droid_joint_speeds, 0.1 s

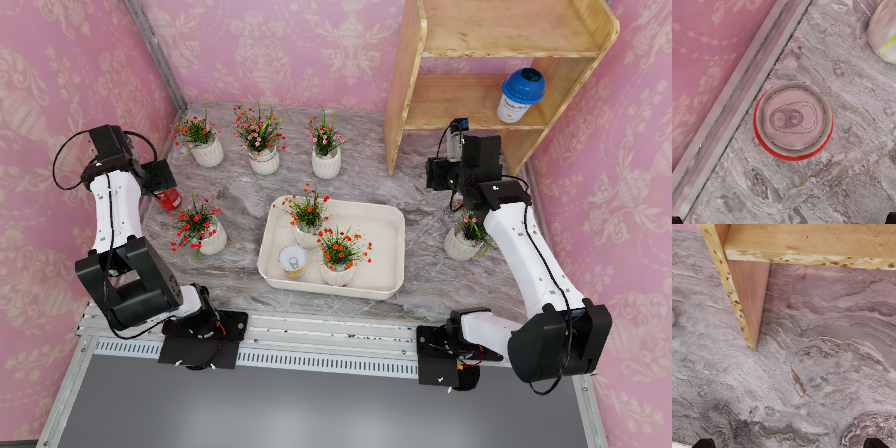R joints 12 65 59 -30 1 1, 350 -231 247, 78 15 -61, 19 -98 0, 66. L joints 31 72 60 -44 0 0, 284 472 177, 48 28 -83, 50 -87 -1, 91. Camera -193 -15 902, 49 2 -87, 7 -100 1

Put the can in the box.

[0.01, 0.01, 0.01, 0.00, 0.03, 0.00, 0.28, -0.04, 0.25, -0.15, 0.43, -0.03, -0.03, 0.00]
